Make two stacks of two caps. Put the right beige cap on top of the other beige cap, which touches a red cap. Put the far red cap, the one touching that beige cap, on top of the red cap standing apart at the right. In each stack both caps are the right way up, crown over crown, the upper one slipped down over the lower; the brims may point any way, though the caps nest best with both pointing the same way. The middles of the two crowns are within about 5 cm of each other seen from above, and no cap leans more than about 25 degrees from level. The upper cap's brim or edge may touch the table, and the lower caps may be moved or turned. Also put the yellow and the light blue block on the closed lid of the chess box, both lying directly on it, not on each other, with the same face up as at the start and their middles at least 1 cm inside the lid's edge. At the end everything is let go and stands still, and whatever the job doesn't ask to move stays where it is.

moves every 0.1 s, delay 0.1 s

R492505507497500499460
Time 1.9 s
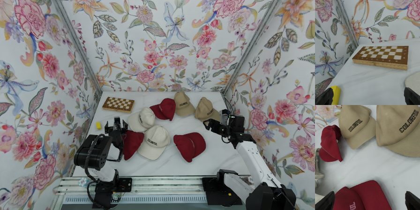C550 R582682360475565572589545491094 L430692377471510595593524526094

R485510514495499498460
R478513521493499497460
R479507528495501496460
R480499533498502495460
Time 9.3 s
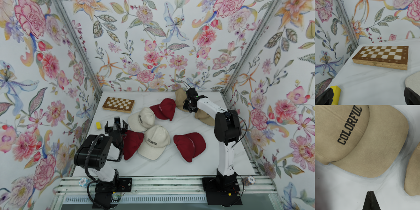C550 R561703410506587548592513464000 L430692377471510595593524526094

R500506499
R500506499
R500505500
R500503501
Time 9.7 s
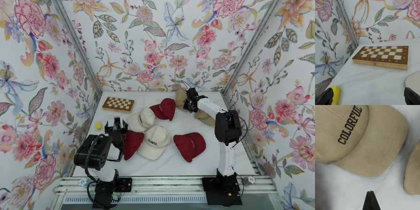C550 R561704410507588548592513464000 L430692377471510595593524526094

R500502501
R500502501
R500503500
R500503500
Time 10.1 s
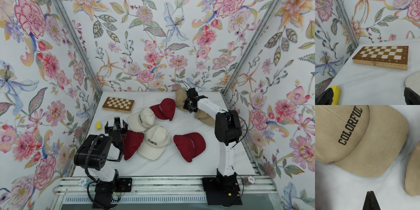C550 R561704410506587548592513464000 L430692377471510595593524526094

R500503500
R500503499
R500503499
R500503500
R500503499
R500503499
R500503499
R509497496500501504540
R518492492501502509540
R526485488503503514529
R529470490507504518505
R525460494511503520500
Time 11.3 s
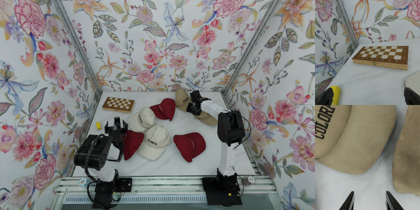C550 R570708404502590544589518459043 L430692377471510595593524526094

R521460496512502521500
R519468494511502521500
R519474492510501521500
R520476492510501521500
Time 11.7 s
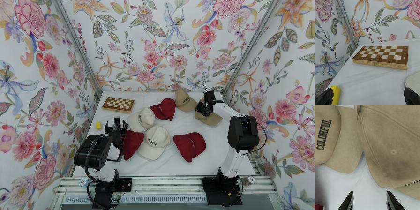C550 R581701401491585551582536455044 L430692377471510595593524526094

R520475492510501522500
R521474493511501522500
R520474492511501522500
R520477491511501522500
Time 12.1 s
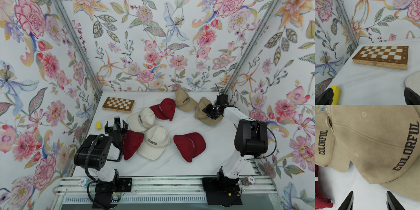C550 R592700396479580556571552453044 L430692377471510595593524526094

R519479491511501522500
R520482491512501522500
R520483491512501522500
R519486492512500522500
